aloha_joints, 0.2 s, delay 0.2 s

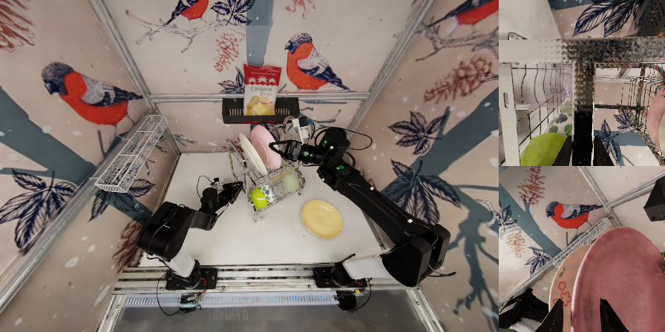R joints 22 86 79 11 -49 41, 356 -24 427, 32 95 5, 75 -22 -63, 32. L joints -18 98 26 66 27 -87, 372 108 146, 71 -70 -10, 6 -8 100, 19. Camera -48 62 797, 64 0 -77, -1 -100 -1
[-0.309, 1.704, 0.456, 1.159, 0.473, -1.511, 0.21, 0.389, 1.493, 1.374, 0.188, -0.862, 0.717, 0.36]

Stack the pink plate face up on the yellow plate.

[-0.304, 1.704, 0.456, 1.154, 0.474, -1.510, 0.06, 0.394, 1.484, 1.365, 0.196, -0.855, 0.732, 0.13]
